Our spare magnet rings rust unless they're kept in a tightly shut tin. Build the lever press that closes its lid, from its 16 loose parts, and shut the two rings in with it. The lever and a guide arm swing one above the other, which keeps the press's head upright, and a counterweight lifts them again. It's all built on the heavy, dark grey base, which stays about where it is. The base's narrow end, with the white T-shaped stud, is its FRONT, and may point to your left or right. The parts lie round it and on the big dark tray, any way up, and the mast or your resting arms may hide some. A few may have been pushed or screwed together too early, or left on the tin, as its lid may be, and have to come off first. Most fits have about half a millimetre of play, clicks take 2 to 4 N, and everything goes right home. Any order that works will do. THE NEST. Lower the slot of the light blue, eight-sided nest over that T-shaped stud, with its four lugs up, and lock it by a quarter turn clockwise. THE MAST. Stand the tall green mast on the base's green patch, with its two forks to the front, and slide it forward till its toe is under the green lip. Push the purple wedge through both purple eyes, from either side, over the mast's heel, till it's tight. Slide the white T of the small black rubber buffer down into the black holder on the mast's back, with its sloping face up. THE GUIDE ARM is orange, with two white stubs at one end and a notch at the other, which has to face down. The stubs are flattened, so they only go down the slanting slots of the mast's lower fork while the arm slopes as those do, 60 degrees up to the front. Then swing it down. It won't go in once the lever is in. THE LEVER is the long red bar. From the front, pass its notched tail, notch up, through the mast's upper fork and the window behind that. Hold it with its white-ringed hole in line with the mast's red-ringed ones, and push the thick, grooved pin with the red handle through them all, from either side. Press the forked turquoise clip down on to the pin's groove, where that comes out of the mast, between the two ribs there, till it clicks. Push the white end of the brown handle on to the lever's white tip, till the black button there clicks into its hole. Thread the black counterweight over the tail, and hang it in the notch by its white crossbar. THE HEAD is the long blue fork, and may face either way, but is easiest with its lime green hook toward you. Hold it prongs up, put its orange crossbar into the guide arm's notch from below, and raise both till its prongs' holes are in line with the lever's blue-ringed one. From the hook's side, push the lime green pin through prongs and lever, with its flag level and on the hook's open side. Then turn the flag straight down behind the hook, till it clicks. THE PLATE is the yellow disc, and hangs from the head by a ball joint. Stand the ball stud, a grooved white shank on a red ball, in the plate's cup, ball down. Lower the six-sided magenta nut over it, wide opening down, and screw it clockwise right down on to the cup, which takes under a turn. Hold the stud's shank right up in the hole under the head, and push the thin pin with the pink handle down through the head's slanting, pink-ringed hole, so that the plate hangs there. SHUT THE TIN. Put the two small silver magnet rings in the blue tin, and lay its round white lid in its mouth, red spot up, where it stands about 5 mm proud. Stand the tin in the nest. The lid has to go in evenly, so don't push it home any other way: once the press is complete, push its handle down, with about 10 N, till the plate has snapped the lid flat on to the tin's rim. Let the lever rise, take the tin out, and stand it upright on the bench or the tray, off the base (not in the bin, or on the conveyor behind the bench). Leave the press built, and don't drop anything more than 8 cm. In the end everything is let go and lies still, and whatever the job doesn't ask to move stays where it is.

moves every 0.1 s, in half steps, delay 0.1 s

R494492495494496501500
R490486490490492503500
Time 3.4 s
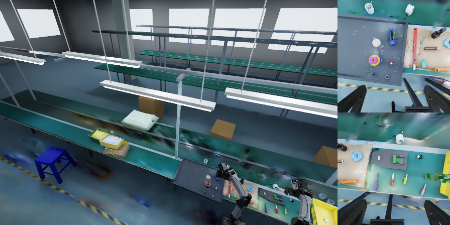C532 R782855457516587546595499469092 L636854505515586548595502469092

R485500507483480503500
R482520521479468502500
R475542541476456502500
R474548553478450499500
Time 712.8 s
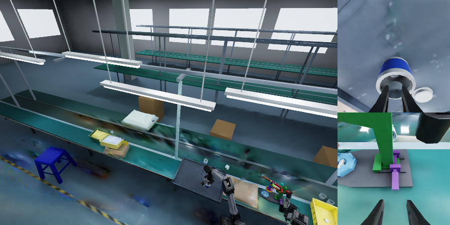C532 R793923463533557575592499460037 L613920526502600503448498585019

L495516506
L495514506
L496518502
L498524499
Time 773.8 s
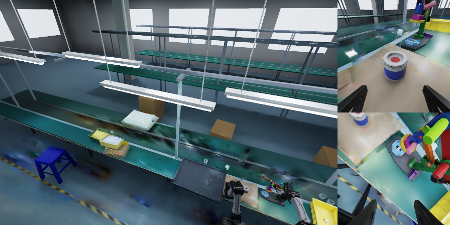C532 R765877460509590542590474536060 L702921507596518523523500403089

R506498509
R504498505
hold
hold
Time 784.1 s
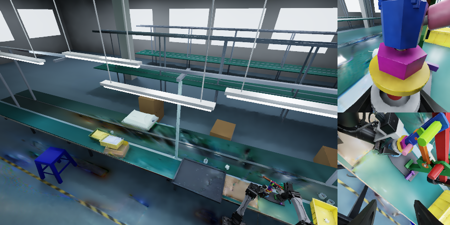C532 R766877461512589543589471535060 L770917499598515512512499401059

L505488504
L503492502
L502494501
L502496501
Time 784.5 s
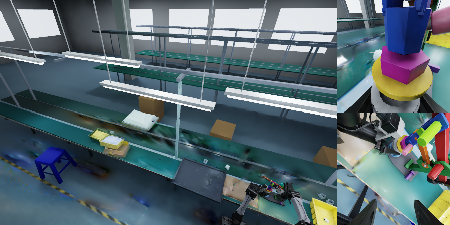C532 R766877461512589543589471535060 L771916499598514513513499401059

L500496500
L500496500
hold
L500500500
L502502501
L502504501
L503506500503502500490
L503508500
L501512498
L501512498
L500512497
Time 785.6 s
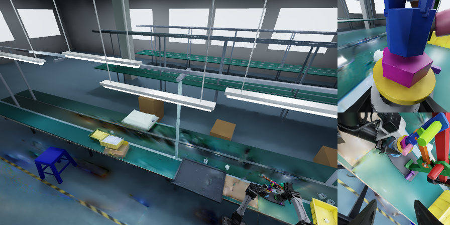C532 R766877461512589543589471535060 L771916500598514513513500401059

L501510498502502501490
L501508498
L501508498
L500512497
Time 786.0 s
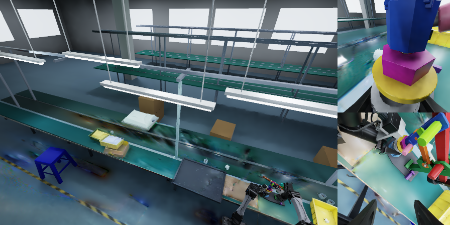C532 R766877461512589543589471535060 L771917500598514513513499401059

L500514497
L500514497
L501512498
L501512498503502502490
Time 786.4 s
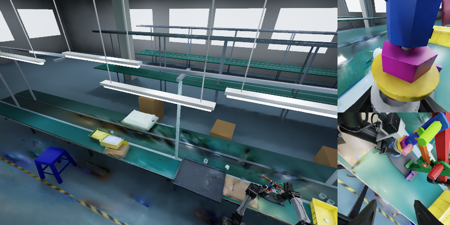C532 R766877461512589543589471535060 L771918500598515513513499401059

L501510498
L500510497
L500512497
L500514497
L501516496
L500516497
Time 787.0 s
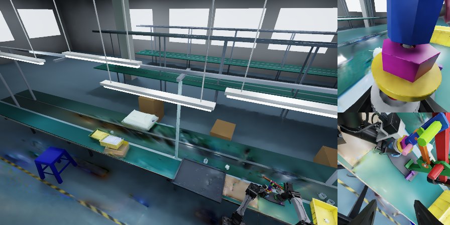C532 R766877461512589543589471535060 L771918500598515513513499401059

L500514497
L501510498
L501510498
L501510498
L500510497
L501510498
L501508498
L501508498
L501508498
L500508500
L500508500
L501510498
L500508500
L500506500
L501502498
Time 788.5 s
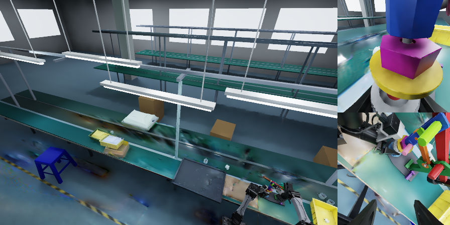C532 R766877461512589543589471535060 L771919500598515512513499401059

L500504497
L500504497
L501506496
L501506496503502502490
L501508496
L501510496
L501510496
L501512496
L500512497
L500514497
L500514497
L500514497
L500514497
L500514497
L500514497
L500514497
L500514497
L500514497
L500514497
L500514497
L500514497
L500514497
L500514497
L500506500
L499496504501500498490
L499496504
L499498502
L499498502502500501523
L500496503502500501523
L499498502502500501520
hold
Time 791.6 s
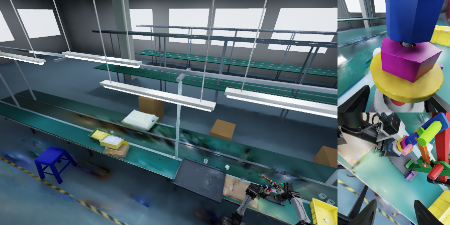C532 R766877461512589543589471535060 L772918500598515513513500401081

L496504499
L496504499
L496504499
L496504499
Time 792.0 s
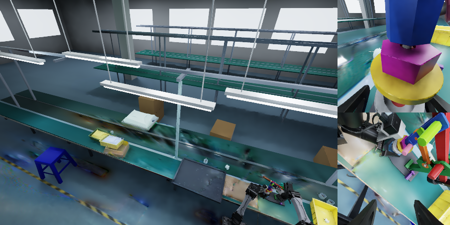C532 R766877461512589543589471535060 L772918500598515513513500401081

L496504499
L496504499
L497502498
hold
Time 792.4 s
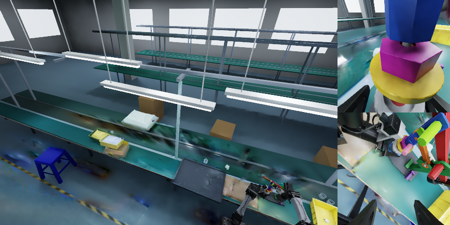C532 R766877461512589543589471535060 L772919500598515512513500401081

hold
hold
hold
hold
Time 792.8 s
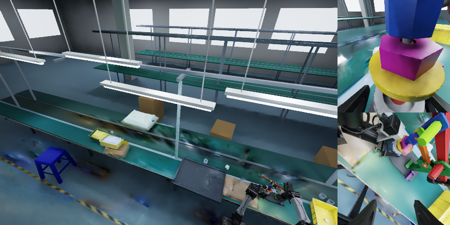C532 R766877461512589543589471535060 L772919500598516512513500401081

L500496500
L500494500
L500494500
L500498497500500500489
L499500494502500501489
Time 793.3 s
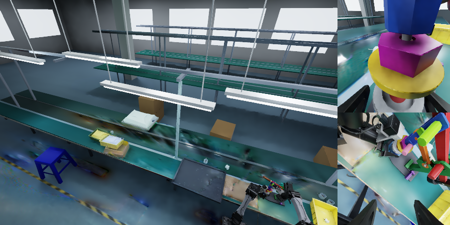C532 R766877461512589543589471535060 L771920500598516512513499401079

L501500496502500501494
L501496498
L503494500
L503492500
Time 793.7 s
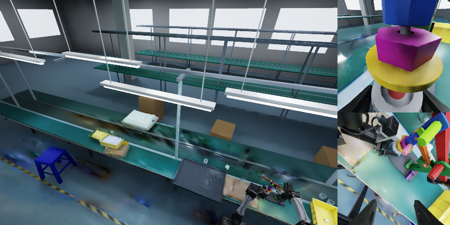C532 R766877461512589543589471535060 L771920499598517512512499401071

L503492500
L503492500
L503494500
L503496500
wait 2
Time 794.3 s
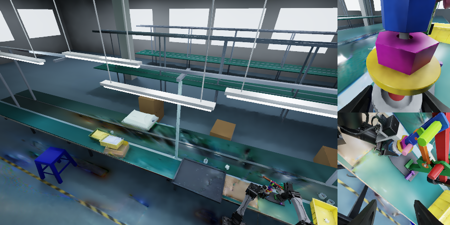C532 R766877461512589543589471535060 L771920499598517512512500401071

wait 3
L500498500500500500495
L500498500500500500495
L500498500500500500490
L500498500500500500490
L500500500500500500490
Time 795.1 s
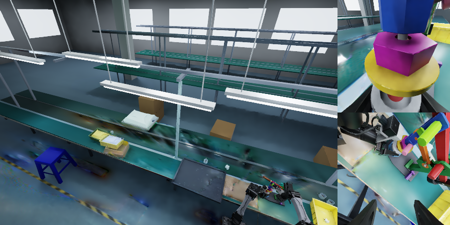C532 R766877461512589543589471535060 L771920499598517512512500401062

L500500500500500500490
L500500500500500500495
L500500500500500500495
L500500500500500500495
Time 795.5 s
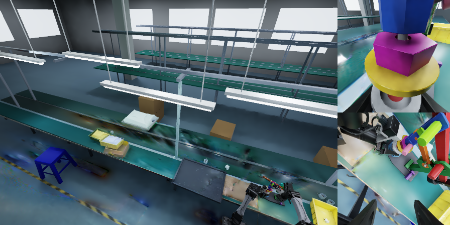C532 R766877461512589543589471535060 L771920499598517512512500401060

L500500500500500500505
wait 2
L502496501500500500490
L502494501
L502490501
L502486501
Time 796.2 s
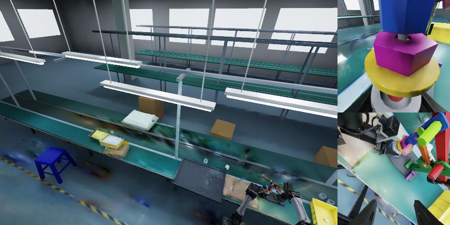C532 R766877461512589543589471535060 L771920499598518512512500401060

L503486502
L503486502
L503486502
L503486502
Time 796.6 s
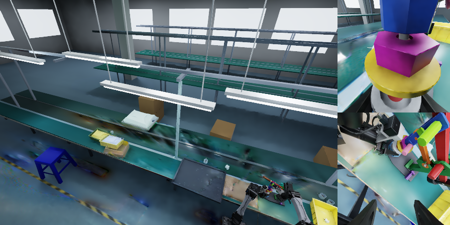C532 R766877461512589543589471535060 L771920499597519512512499401060

L503486502
L503486502
L503486502
L503486502
L503488502
L503490502
L502492501
L502492501
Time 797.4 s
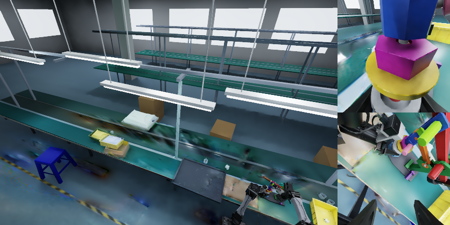C532 R766877461512589543589471535060 L771919499598518512512499401060

L502492501
L502494501
L502494501
L502494501
L502494501
L502494501
L502496501
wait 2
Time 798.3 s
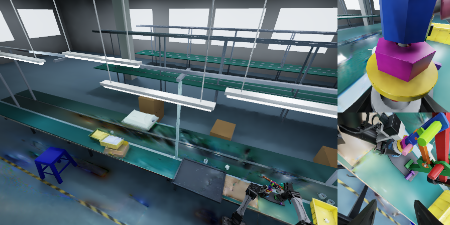C532 R766877461512589543589471535060 L771918499598518512512500401060

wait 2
L502500501496500502490
L500502500495502504490
L499502502492502504490
L499506502488500506490
L497510500484500508490
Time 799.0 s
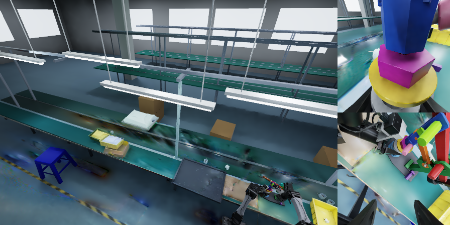C532 R766877461512589543589471535060 L772917500598516512512501401060

L496514502484500508490
L494518501484500508490
L494522501484500508490
L493522500485500507490
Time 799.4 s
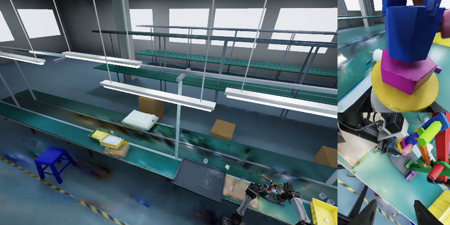C532 R766877461512589543589471535060 L772916500598517512512500401060

L493522500487500508490
L493520500488500506490
L493520500488500506490
L493520500488500506490
L493520500488500506490
L495518496488500506490
L498514496491502506490
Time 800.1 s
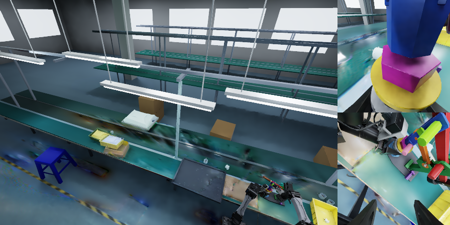C532 R766877461512589543589471535060 L772917500597519512513497401060

L498510496495502504490
L500504497
hold
hold
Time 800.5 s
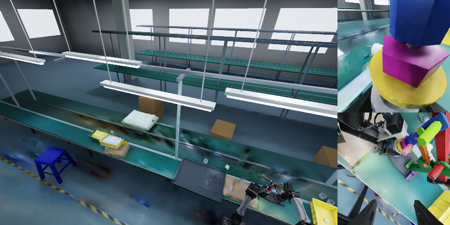C532 R766877461512589543589471535060 L772919499597522511513494401060

hold
hold
hold
hold
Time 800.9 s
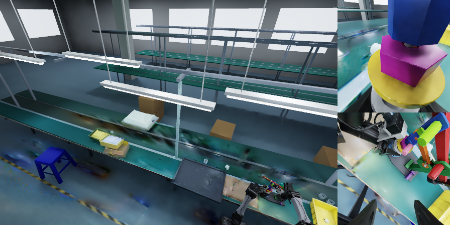C532 R766877461512589543589471535060 L772919499597522510512494401060

L499500502
L499502502
L497504500
L496506502502500501490
L496506502
L498508503
L498510503
L498510503
L498512503
L498514503
L498516503
L496518502
L496518502
L496518502
L496518502
L496518502
L496518502
L496518502
L496516502
L496516502
L496516502
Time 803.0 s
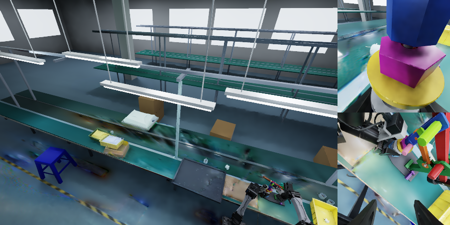C532 R766877461512589543589471535060 L772919499597521510511494401060

L499514502
L499514502
L499514502496496505490
L499514502496496505490
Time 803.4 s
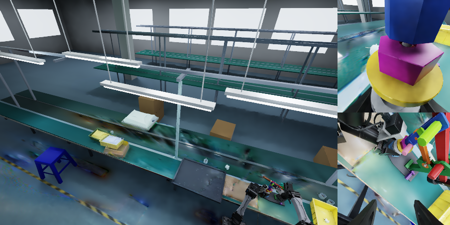C532 R766877461512589543589471535060 L772919499598520509510495401060

L499512502496498505490
L497512500496498505490
L497512500
L497512500
L497512500
L497512500
L497512500
L499512502
L499508502499498502490
L499504502500500500490
L496506502
L496508502
L496508502
L495510504499498502490
L493512502
L492514504
L492516504498498503490
L491518506
L489518504
L489520504
L489522504
L490524503
L490524503
L490524503
L490524503
L490524503
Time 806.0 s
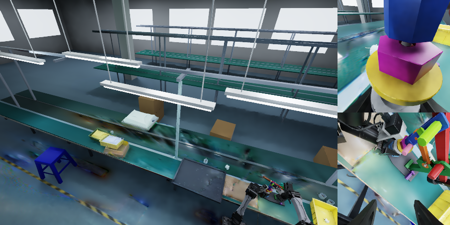C532 R766877461512589543589471535060 L772919499598519509510496401060

L490524503
L490524503
L490524503
L490524503496498505490
L490524503
L490524503496498505490
L490524503496498505490
L490524503496498505490
L490524503496498505490
L494514501499500502490
L498502499500502497490
L498504499
L497508498
L496508499
L496510499497500498490
L494512498
L494514498
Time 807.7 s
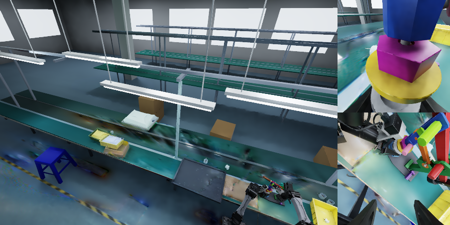C532 R766877461512589543589471535060 L772919499598518509509497400060

L494516498493500500490
L492516497493498500490
L492518497493498500490
L492520497491498498490
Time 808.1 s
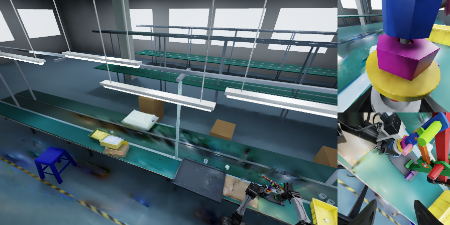C532 R766877461512589543589471535060 L772919499598517508509497400060

L491522496490498500490
L490524497490498500490
L490526497489498502490
L488526496489498502490
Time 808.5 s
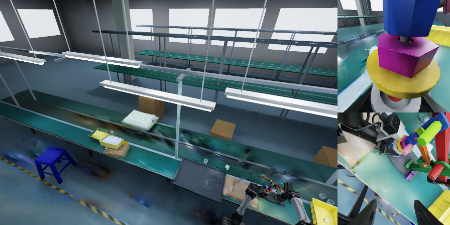C532 R766877461512589543589471535060 L771919499598516508508497400060

L488528496489498504490
L486530495488498506490
L486532495488498506490
L485534494488498506490
L485534494488498506490
L485534494488498506490
L485532494488498506490
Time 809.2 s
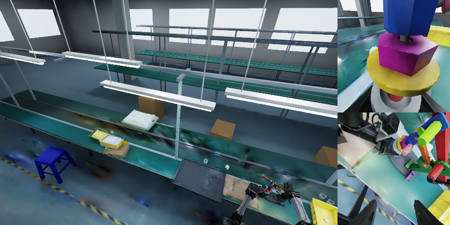C532 R766877461512589543589471535060 L771919499599515508508497400060

L485534494488498506490
L485534494488498506490
L485534494488498506490
L485534494488498506490
L485534494487498508490
L485534494487498508490
L485534494487498508490
L485534494487498508490
L485532494487498508490
L485534494487498508490
L485534494487498508490
L485532494487498508490
L492520497492498504490
L497506500499500502490
L496508499
L496510499496498502490
L494512498495498504490
L491514498495498504490
L491518498494498505490
L490520497492498504490
L488522496491498506490
L486524495491498506490
L486526495490498507490
L485528494488498509490
L483530493488498509490
L482534491487498510490
L482536491487498510490
L480538490484498511490
L482536491484498511490
L482536491486498512490
L482536491487498510490
L482534491487498510490
L482534491487500510490
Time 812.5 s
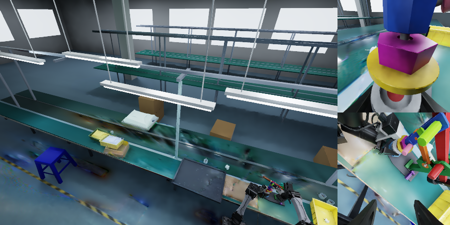C532 R766877461512589543589471535060 L771920499599515508508497400060

L483532490487500510490
L483532490487500510490
L486528492488500509490
L488526493490500507490
L488526493490500507490
L488526493490500507490
L488526493490500507490
L488526493490500507490
L486526492490500507490
L488526493490500507490
L488526493490500507490
L486526492490500507490
L492516497494500505490
L497506500498500503490
L496510499
L492518497495498506490
L491520496492498507490
L491524496491498508490
L489526494490498510490
L486530495489498512490
L486532495488498513490
L485534494487498515490
L486536492485498517490
L489538492485498517490
L492532491487498518490
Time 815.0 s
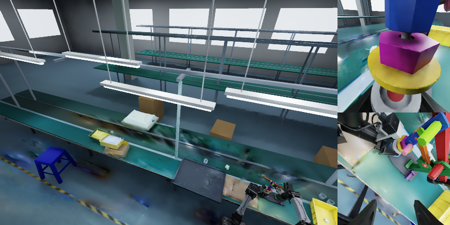C532 R766877461512589543589471535060 L771920499598516508509496400060

L494530491488498516490
L496526492490498517490
L498522493492500514490
L500520493493500512490
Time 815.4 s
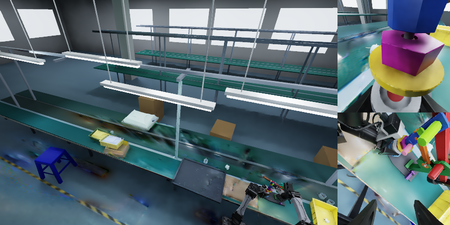C532 R766877461512589543589471535060 L771920499598518509510495401060

L500516493496500509490
L502514494496500509490
L504510495497500508490
L504510495497500508490
L504510495497500508490
L504510495497500508490
L504510495497500508490
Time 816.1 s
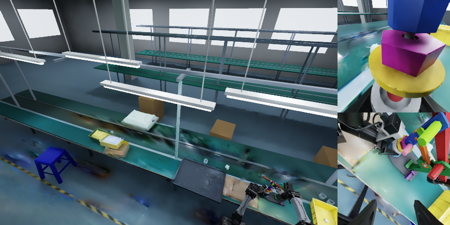C532 R766877461512589543589471535060 L771920499598519509510495401060

L502510497497500508490
L501510498496500505490
L500510500
L500508500
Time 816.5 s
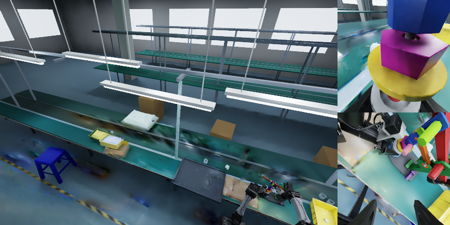C532 R766877461512589543589471535060 L771920499597521509510495401060

L501508498
L501508498
L498508499
L498508499
L498508499
L500508497
L500508497
L500502500500500500490
L500496503
L500496503
hold
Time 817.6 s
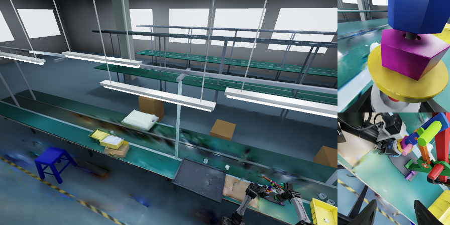C532 R766877461512589543589471535060 L771920499597521509511495401060

L500496500501502498524
L501496498501502498524
L503488500504502495516
L510462503513504485500
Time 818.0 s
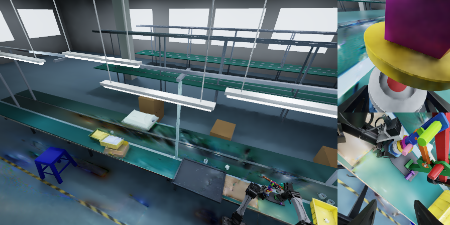C532 R766877461512589543589471535060 L770926499595529509513489401083

L512454504516504482500
L512454504516504482500
L512454504516504482500
L512456504516504482500
L510460503515504483500
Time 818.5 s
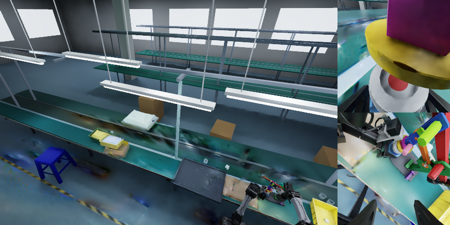C532 R766877461512589543589471535060 L770925499595529510513490401083

L509466502511504486500
L507474500508504489500
L506484499505504494500
L503492500
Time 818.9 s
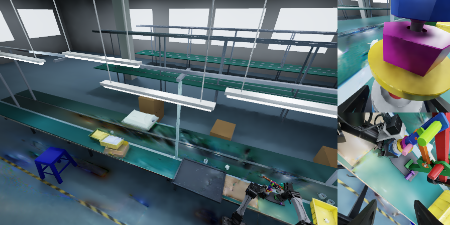C532 R766877461512589543589471535060 L771921499597523510511494401083

hold
hold
hold
hold
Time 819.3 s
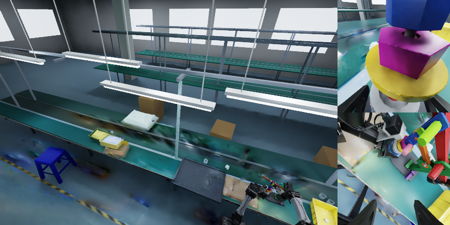C532 R766877461512589543589471535060 L771921499597522509510495401083

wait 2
L497498500
L496498499501502498500
L491498498
L487496498
R489488514500490503500 L478496499
R479474529500482507500 L472496497
R473456550502472507500 L465494494
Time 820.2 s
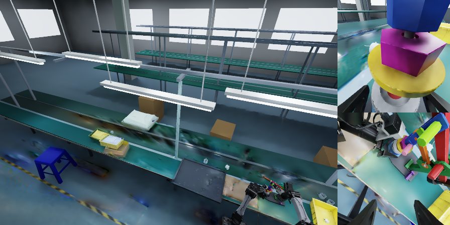C532 R767876462511589543589471536060 L770921499597521508509495401083

R464446558503464510500 L462488491
R463452550501462508500 L466478492
R460454548500460507500 L466464495505500496500
R459456549500458507500 L464452498509498494500
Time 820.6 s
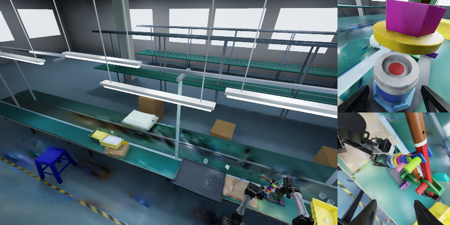C532 R765867473505588548584471546060 L765925498597525507510492401083

R458460546500458507500 L463446500510498493500
R458462551501458508500 L454448488512494494500
R456462552502454507500 L445454477514490498500
R458468546502458507500 L447456474513488500500
